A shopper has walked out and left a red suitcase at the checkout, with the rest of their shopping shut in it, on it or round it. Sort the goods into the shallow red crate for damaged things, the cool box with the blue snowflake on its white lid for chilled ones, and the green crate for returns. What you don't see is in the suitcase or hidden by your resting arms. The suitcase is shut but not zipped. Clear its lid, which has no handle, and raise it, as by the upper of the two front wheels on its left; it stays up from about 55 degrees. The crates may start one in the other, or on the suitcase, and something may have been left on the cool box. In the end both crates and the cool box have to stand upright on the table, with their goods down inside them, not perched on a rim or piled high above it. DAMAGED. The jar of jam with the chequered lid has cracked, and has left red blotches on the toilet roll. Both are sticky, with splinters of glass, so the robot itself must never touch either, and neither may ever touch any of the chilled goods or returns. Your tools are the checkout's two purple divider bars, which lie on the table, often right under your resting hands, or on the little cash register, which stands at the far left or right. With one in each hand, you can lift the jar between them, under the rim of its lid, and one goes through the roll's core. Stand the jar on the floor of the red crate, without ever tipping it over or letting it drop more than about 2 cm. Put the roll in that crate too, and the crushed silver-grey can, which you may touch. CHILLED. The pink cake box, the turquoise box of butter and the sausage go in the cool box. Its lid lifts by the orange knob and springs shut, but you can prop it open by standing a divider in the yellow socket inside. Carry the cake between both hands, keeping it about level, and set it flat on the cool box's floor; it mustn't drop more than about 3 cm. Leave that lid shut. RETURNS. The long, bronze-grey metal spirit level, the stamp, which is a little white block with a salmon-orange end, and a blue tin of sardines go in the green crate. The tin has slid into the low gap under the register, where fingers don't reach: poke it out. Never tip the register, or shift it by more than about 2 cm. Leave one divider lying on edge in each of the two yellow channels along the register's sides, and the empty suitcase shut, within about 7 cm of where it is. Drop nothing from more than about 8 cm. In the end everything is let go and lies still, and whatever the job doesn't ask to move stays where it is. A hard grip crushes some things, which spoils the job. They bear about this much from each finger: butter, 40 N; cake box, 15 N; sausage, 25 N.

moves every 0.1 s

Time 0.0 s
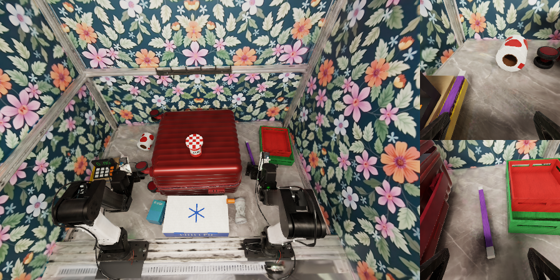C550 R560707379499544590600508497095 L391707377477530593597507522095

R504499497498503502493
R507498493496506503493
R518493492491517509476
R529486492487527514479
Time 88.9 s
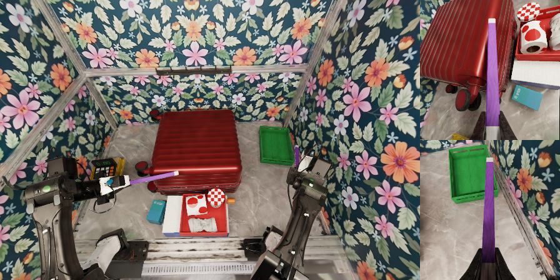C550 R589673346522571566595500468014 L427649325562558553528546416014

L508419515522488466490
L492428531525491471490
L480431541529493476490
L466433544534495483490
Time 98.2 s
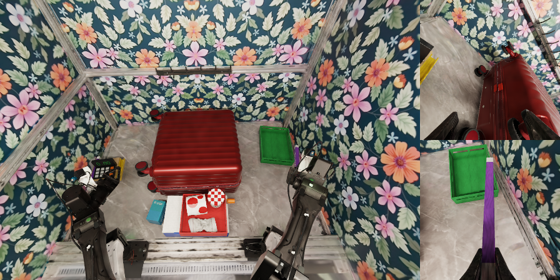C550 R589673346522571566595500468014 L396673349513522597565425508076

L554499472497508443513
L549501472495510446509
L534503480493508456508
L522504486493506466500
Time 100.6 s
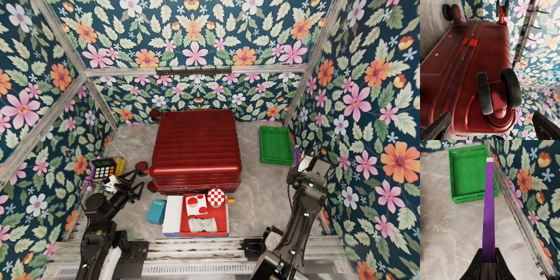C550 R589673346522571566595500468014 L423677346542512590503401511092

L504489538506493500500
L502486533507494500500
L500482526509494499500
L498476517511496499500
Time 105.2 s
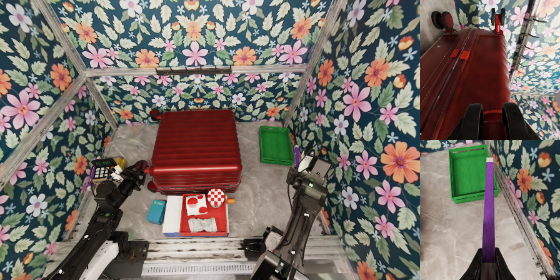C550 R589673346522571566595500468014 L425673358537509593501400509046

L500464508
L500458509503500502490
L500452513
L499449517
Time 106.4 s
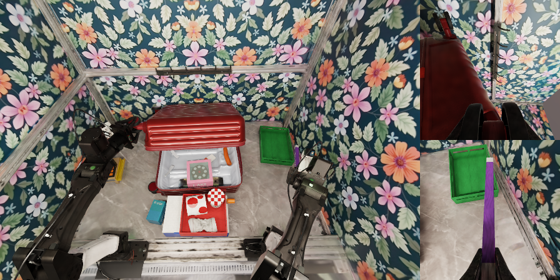C550 R589673346522571566595500468014 L425631381535508593501400509046

L496455537508497499490
L496455539509496498490
L496458541509496497490
L496459543510496496490
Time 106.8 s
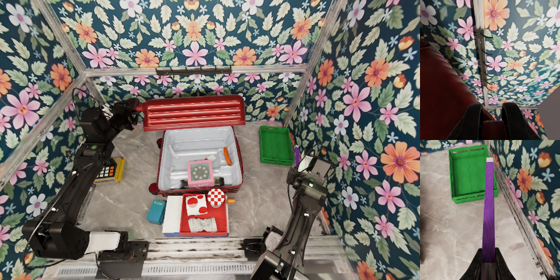C550 R589673346522571566595500468014 L424619395533503594501400503046

L495462546510496496490
L496464547510496495490
L497469543509497494490
L497474539508497494490
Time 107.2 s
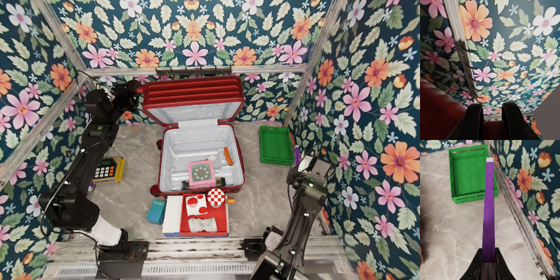C550 R589673346522571566595500468014 L423609411530494595501400494046

L498479532507498493490
L499481529506498493490
L500482527506498493490
L500483527505499492490
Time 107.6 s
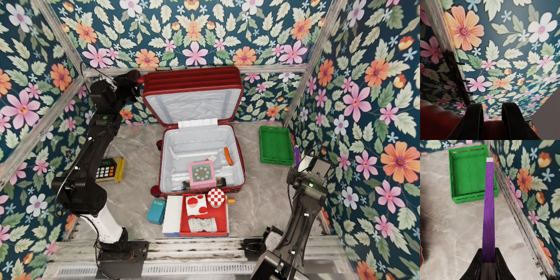C550 R589673346522571566595500468014 L422604424527488595501401487046

L501484526505499492490
L501485524505499492490
L501487517504500492490
L502488511503500492490
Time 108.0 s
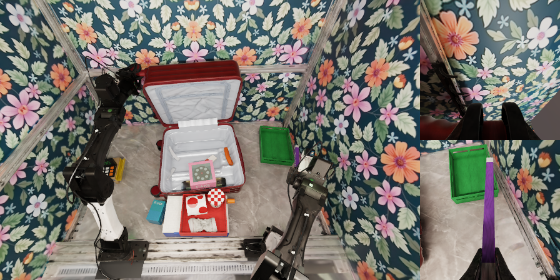C550 R589673346522571566595500468014 L421603433526484595501401483046

L502490503502501492490
L503491499502501492490
L503491496501501492490
L503491496501501492490
L503491496501501492490
L503491496501501492490
L503491496501501492490
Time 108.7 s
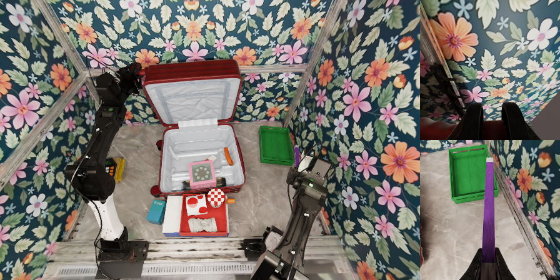C550 R589673346522571566595500468014 L421602434525483595501402482046

L502491496501501492490
L503491496501502493490
L503492496502503494490
L503492496502503494490
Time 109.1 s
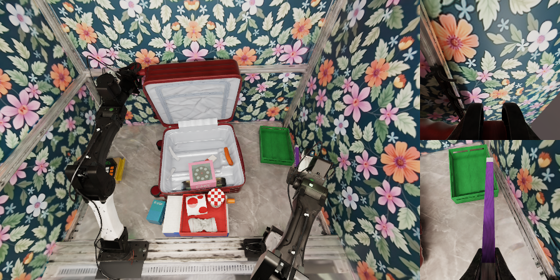C550 R589673346522571566595500468014 L421602434524483596501402483045

L503492496502503494540
L503492496502503494540
L503496497500503496532
L497511502494502498508
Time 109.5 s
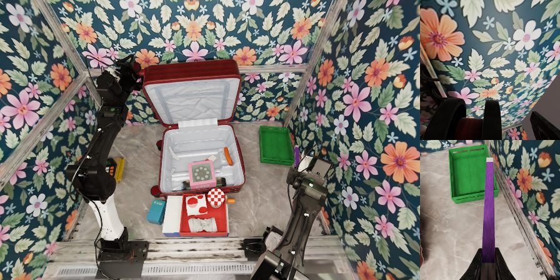C550 R589673346522571566595500468014 L422597433523474594496403475089

L497513502493502499500
L497514503493501500500
L497514503493501501500
L497514503493500501500
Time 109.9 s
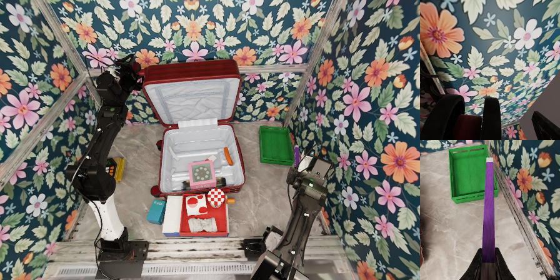C550 R589673346522571566595500468014 L423597432525475594494403476091

L495515497494500501500
L491516491495499501500
L483520473496498501500
L477522459498498501500
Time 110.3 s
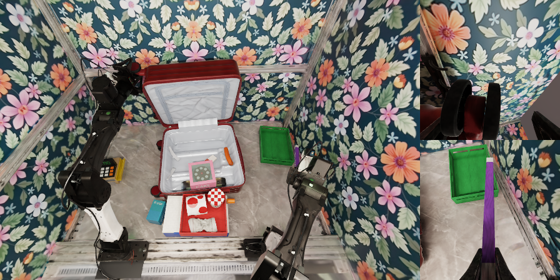C550 R589673346522571566595500468014 L422599427526479594494402480091

L480524449498496506494
L485521446499495512494
L502530446496493527480
L513544449491491540483
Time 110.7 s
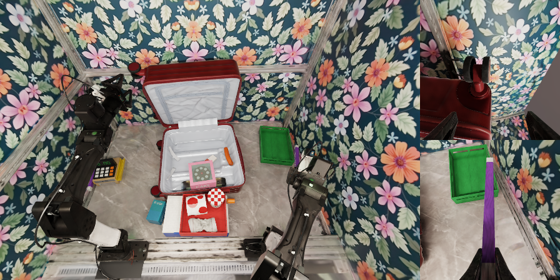C550 R589673346522571566595500468014 L418601402525482595507402480073

L522560455486492546481
L529573461481494548489
L530584467477497545489
L531589470474499543494
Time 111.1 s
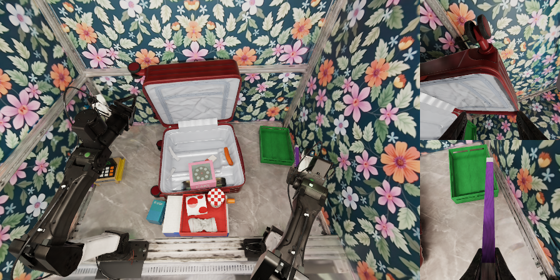C550 R589673346522571566595500468014 L431609382530499595543411486055

L528591465473501543491
L524590459474503544494
L514589452477505546491
L507587447479507548494
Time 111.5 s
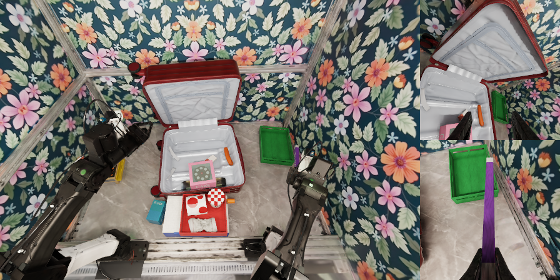C550 R589673346522571566595500468014 L442625364536526590570429492044

L497585443481510552492
L490583441483512554494
L483585445486513555491
L479586450488514555494
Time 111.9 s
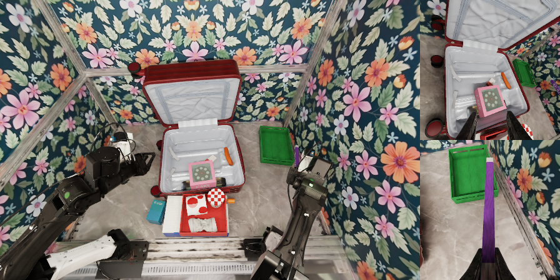C550 R589673346522571566595500468014 L444639343537547580589459482033

L487590463491511548487
L496589472493507542490
L509594482496502533485
L515591488500498525489
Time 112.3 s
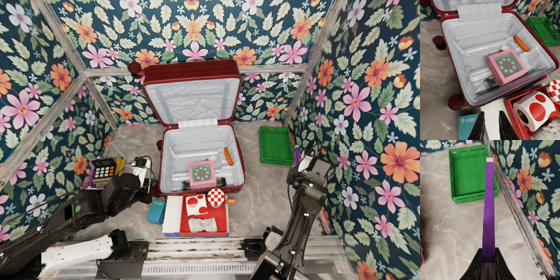C550 R589673346522571566595500468014 L446660331534561571594484469017

L514587490504495516488
L513581489509493510494
L507564498509492506494
L501549509509492504500
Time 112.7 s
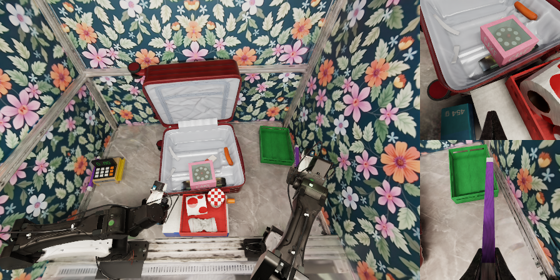C550 R589673346522571566595500468014 L453688323530564570593495464000

L495536520508491503500
L493534522507493504500
L492527522505495507500
L493520520504497509500
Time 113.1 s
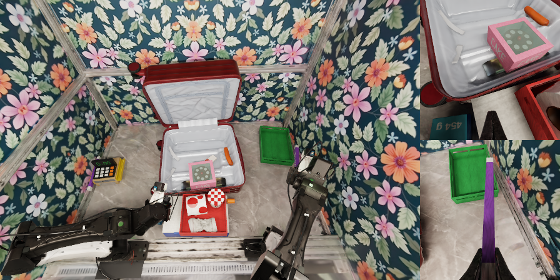C550 R589673346522571566595500468014 L453694329528559575595491471000

L494515518503499510500
L493517516502500511500
L492520515500501512500
L491521515499501512500
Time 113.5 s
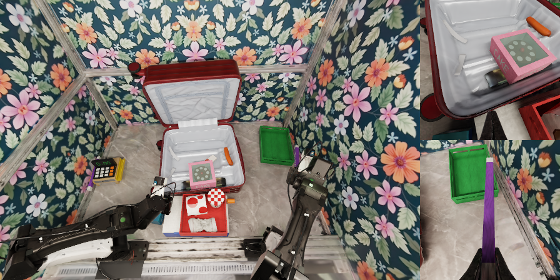C550 R589673346522571566595500468014 L453693334528557578596490473000

L491522514499501512500
L492522514499502512500
L493523513498502512500
L492523513498502512500
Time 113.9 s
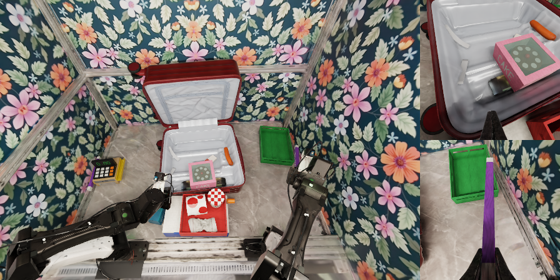C550 R589673346522571566595500468014 L452693340527556578596491473000

L493522509498502512500
L494521506498501511500
L494521502498501511500
L493521501497500510500
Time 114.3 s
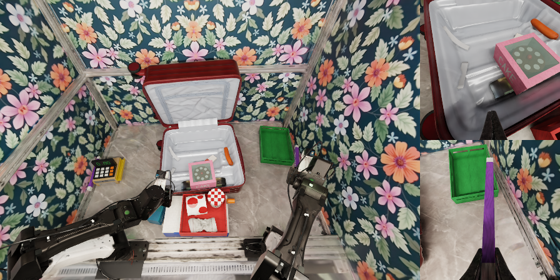C550 R589673346522571566595500468014 L452694342528557578596493471000

L492521501497500510500
L491521500497499510500
L491521500497499510500
L491521500497499511500
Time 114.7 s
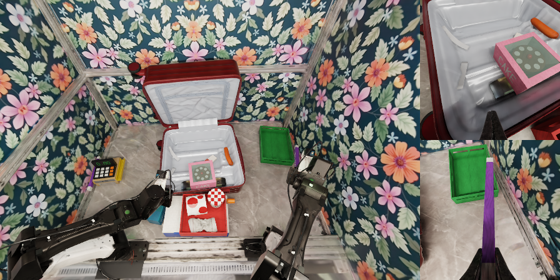C550 R589673346522571566595500468014 L452694342528557577595493471000

L491519500498499509500
L492514499499499507500
L491515497498499507500
L492514496497499507500
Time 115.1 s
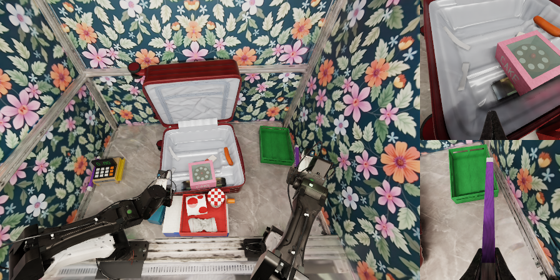C550 R589673346522571566595500468014 L452695343526557578596496471000

L492513496497499506500
L493512495496500505500
L494512495496500505500
L494512495496500505500
L494509492496500505500
L495507489495500505500
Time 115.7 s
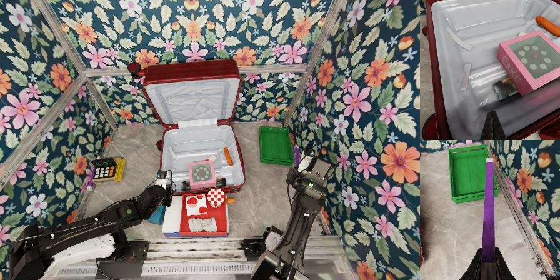C550 R589673346522571566595500468014 L451695343524557579596498472000

L495501481494500505500
L495495474492501504500
L497496466491501503500
L498498463491501502500
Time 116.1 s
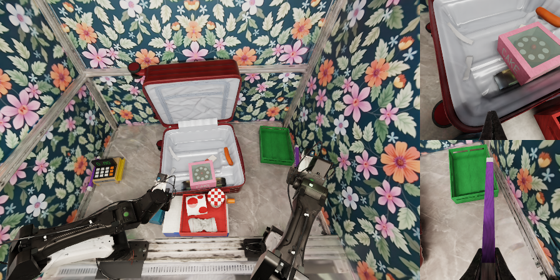C550 R589673346522571566595500468014 L450695336522562576595502470000

L499504467493500501500
L500501476497497497500
L503497491501494493500
L505499499502494491500
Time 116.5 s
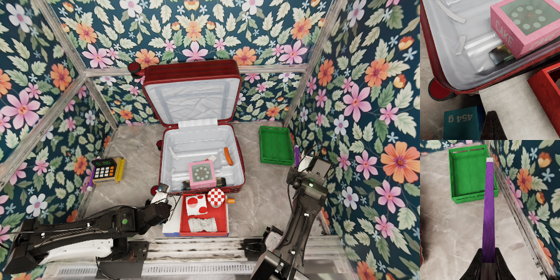C550 R589673346522571566595500468014 L450699327520568570594506466000

L505502504503494491500
L508502505503495491500
L513496506504496489500
L515491506505497488500
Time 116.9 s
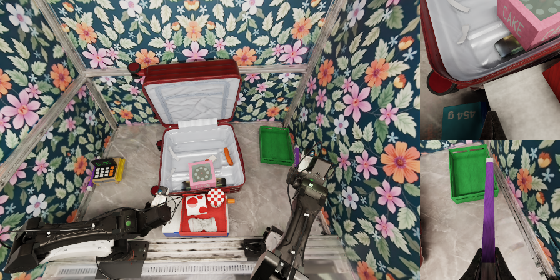C550 R589673346522571566595500468014 L447705326516569570595508470000

L515488506504498488500
L514488504503498489500
L513488505503498490500
L512488506503498490500
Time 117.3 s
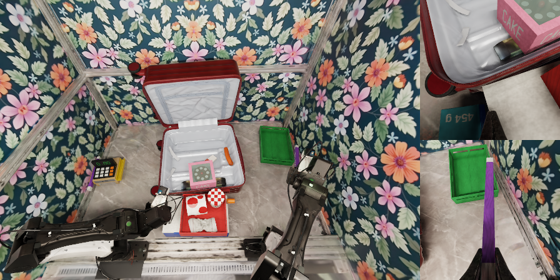C550 R589673346522571566595500468014 L448705327517568572595507470000

L512488510503499491500
L511488513502499491500
L511488516502499491500
L513488517502501492500
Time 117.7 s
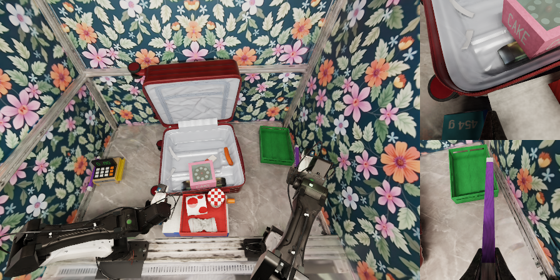C550 R589673346522571566595500468014 L447705330516567572596507473000

L514488517502502492500
L515488517502503492500
L515487516502503492500
L517485517503503490500
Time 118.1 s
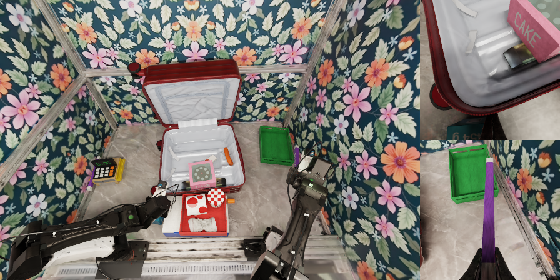C550 R589673346522571566595500468014 L445707334513569571596508474000

L518483518504503490500
L518482520504503489500
L518480522505502489500
L518476525507500488500
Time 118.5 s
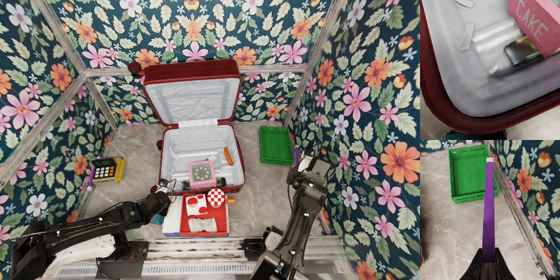C550 R589673346522571566595500468014 L445710335514574566595509470000

L519472526510499487500
L519469526511498487500
L519467526512498486500
L519466525513497486500
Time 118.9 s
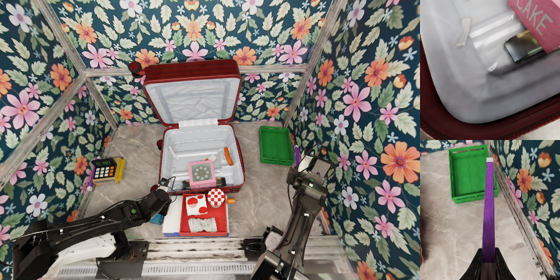C550 R589673346522571566595500468014 L445711336514576564594509468000

L520464525514497486500
L519464525514496486500
L519464525514496485500
L520464524514496485500
L520464524514496485500
L519464525514496485500
L519464525514496485500
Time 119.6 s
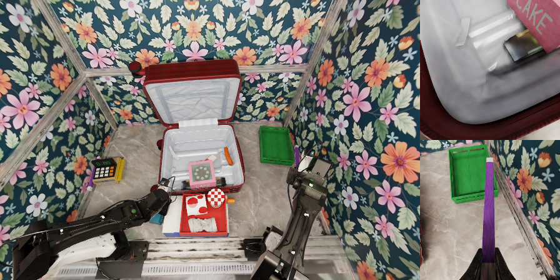C550 R589673346522571566595500468014 L444711336514576564594509468000

L519464524514496485500
L520465524514497485500
L520465523514497485500
L520465523514497486500
L520464525514497485500
L520464526514497485500
L521463530514497485500
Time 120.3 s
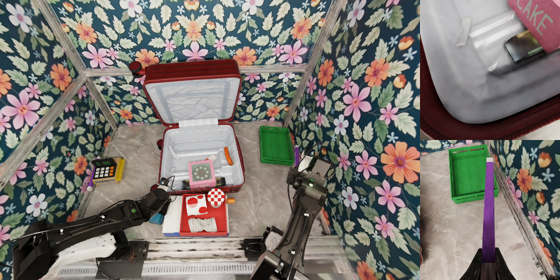C550 R589673346522571566595500468014 L444711336514576564594509468000

L522463532514497485500
L524462535514497486500
L526459536514497485500
L527457535515498485500
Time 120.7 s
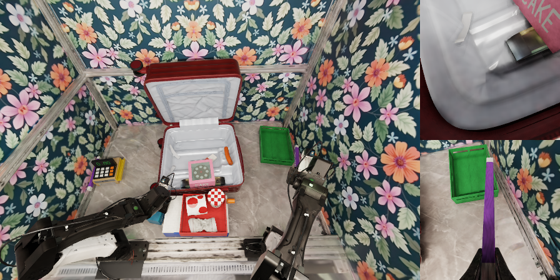C550 R589673346522571566595500468014 L443713338512577563595511469000

L527455534515498484500
L528454532516499483500
L528454531516499482500
L528454530516499482500
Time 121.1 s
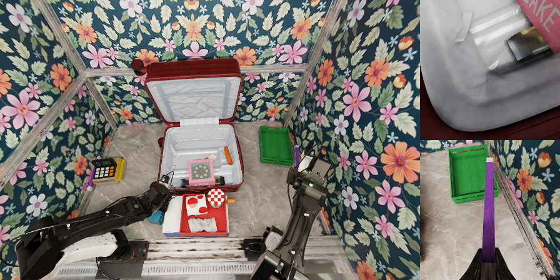C550 R589673346522571566595500468014 L443713339511578562594511469000

L529454529516498482500
L529454529516498482500
L529454529516498482500
L529454529516498482500
L529454529516498483500
L529454529516498482500
L529454529516498482500
R492499504499494500490 L527457527515498483500
R484498509498489500490 L525459525514498485500
R462495519496476499490 L519466520512499487500
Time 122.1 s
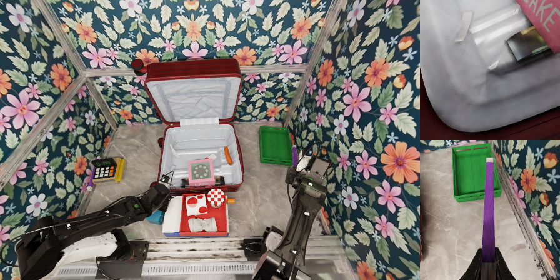C550 R588673346520572566596500471014 L443713339511578562594511469000

R444490527495465499490 L514472515509499490500
R428487527494457498490 L508479510506499494500
R422488522493454498490 L502487505503499497500
R418491512493453498490 L498485500502500498500
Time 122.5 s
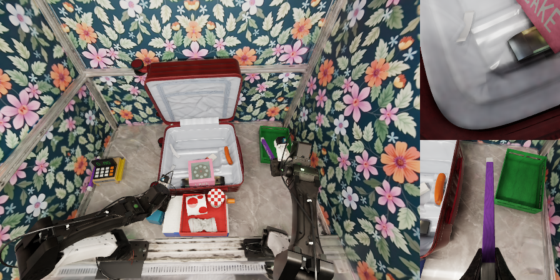C550 R564669358490576565598497519014 L442713339510578562594512469000

R417493505493453497490 L496483495501500500500
R417494495493453497490 L498472492
R417494489493453497490 L500463491
R419494479493453498490 L503452491502500496500
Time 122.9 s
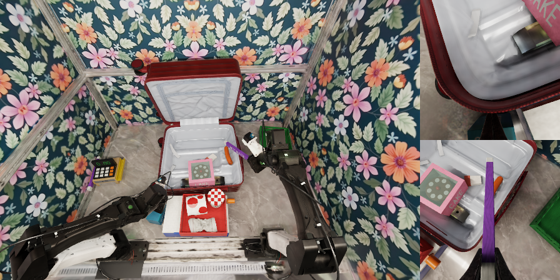C550 R537667359464580549577496564014 L439707336508578561594514469000

R421495472494454498490 L502446490502499495500
R425496464494455498490 L504446490498496493514
R430497460494457498490 L504448489494493492506
R448498464495466498490 L511456492484486486506
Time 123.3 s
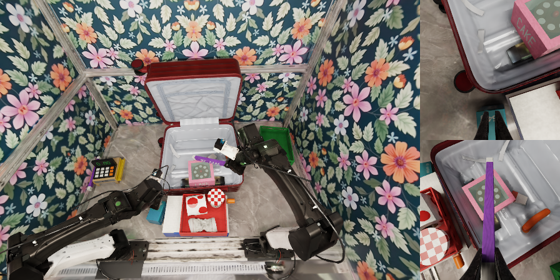C550 R512665351448582525539496592014 L440690334510578561596510472006

R464499470495474499490 L518463492476481480500
R484500479495485499490 L525471492468475476509
R494500486496492500490 L527474491464470473507
R499500489496496500490 L530474492463467472510
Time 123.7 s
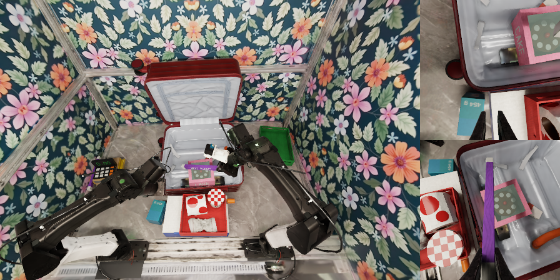C550 R505665348446583517525497597014 L445683336511589544599492493014

R499501490496497500490 L530473493462465471507
R499501490496497500490 L532475495462464472511
R499500490496497500490 L533477497461464472508
R499500492497497500490 L536479500461463472512
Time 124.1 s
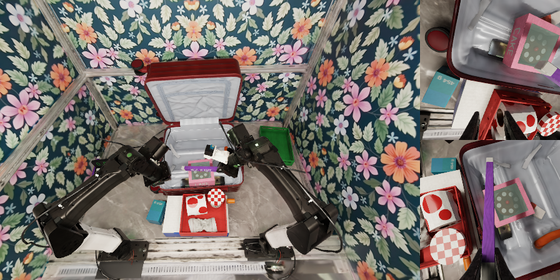C550 R505665346446583515524498597014 L453676339523596516587473541030

R499499495 L538479504460462471508
R499500497 L540481509460462472512
L541481514460462472508
L538482518460464473512
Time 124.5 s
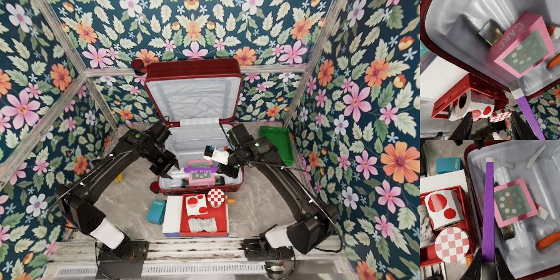C550 R505665345446583513522500598014 L460674345539592498561476575043

L535481521461465474508
L529480517467472477506
L525480510474479481500
L520480501483488485500
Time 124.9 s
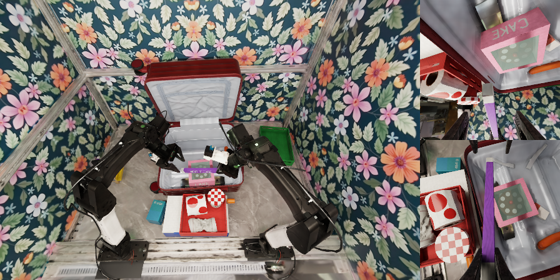C550 R505665345446583512522500598014 L467674354557581487529494595053

L516481497489494488500
L513483496493497490500
L511485497495498492500
L510487497495498493500
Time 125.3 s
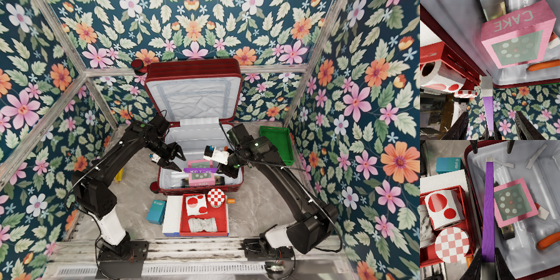C550 R505665345446583512522500598014 L468672354561578486526497597053

L509487497496499493500
L508489497497499494500
L506493496497500496500
L504496497498500497500
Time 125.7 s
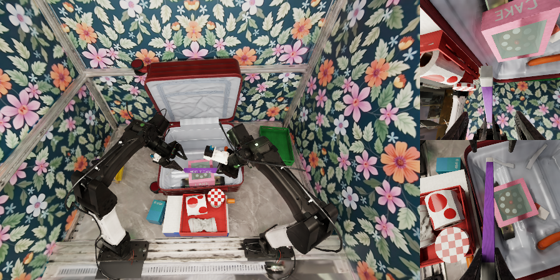C550 R505665345446583512522500598014 L470670353564575485525499597053

L502497498
hold
hold
hold
